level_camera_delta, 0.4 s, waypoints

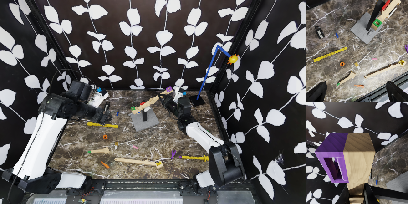R 54 613 548, -60 8 80, 35 92 17, 20. L -240 559 379, 25 87 43, 89 -4 -45, 93. Camera 892, 1 77 64, 100 -1 0

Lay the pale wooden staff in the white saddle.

R506516500498501499480 L500500500
